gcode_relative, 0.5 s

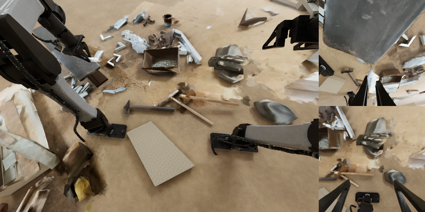R 272 -350 310, 45 3 -89, 1 -100 -2, 93. L 312 418 192, 6 -15 -99, 100 -7 7, 17. Camera -88 -4 575, 40 9 -91, 11 -99 -6

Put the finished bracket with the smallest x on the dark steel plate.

T2 G91 G1 X-17.9 Y61.5 Z-10.5 A0.6 B1.2 C14.6 S2.6
